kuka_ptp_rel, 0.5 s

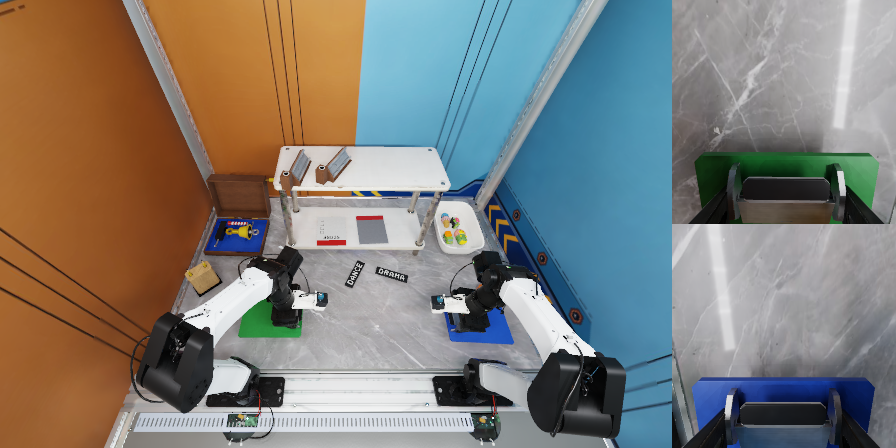R joints -5 66 46 -69 -12 -92, 170 -285 84, 3 20 -98, 100 -6 2, 68. L joints -24 76 50 -60 10 65, 186 188 73, -1 -18 -98, -100 0 1, 68. Camera -143 75 863, 65 -1 -76, -1 -100 1

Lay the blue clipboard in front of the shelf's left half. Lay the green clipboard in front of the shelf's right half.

R: PTP_REL {A1 -11.15, A2 -0.94, A3 5.81, A4 -6.64, A5 -0.26, A6 2.87}
R: GRIP(55.2)
L: PTP_REL {A1 -11.57, A2 9.27, A3 10.72, A4 -1.16, A5 -3.73, A6 -26.21}
L: GRIP(55.0)
